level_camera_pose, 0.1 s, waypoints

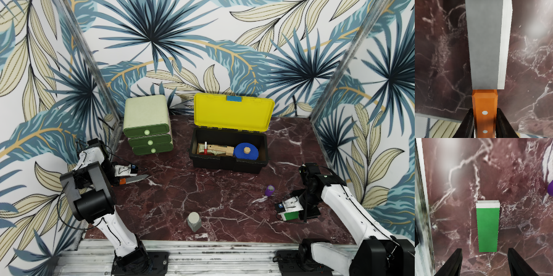R 370 822 274, 0 100 -1, -17 1 99, 52. L -403 855 409, 0 100 1, 26 1 -97, 21. Camera 904, 1 79 61, 100 -1 0
R593706319500600499483501599052 L399714352500600501526501403021

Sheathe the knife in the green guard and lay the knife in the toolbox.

R593711320499600500484500599053 L399714352501600500525500403001
